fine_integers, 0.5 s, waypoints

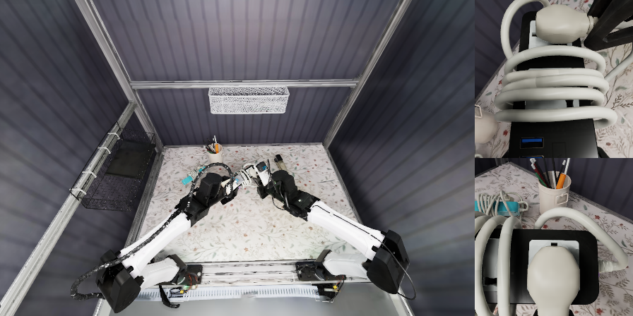R 328 -41 246, 73 52 -45, 60 -79 6, 12. L 304 64 246, 67 -53 -52, -74 -52 -42, 49. Camera -86 49 912, 63 -1 -78, -2 -100 -1
32839,-4109,24616,-23070,-8230,-14580,1237,30420,6398,24583,22109,-14936,15045,4907

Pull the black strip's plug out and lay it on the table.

32225,-4695,28016,-21752,-7921,-18210,0,30623,6819,24116,22543,-14777,14871,698
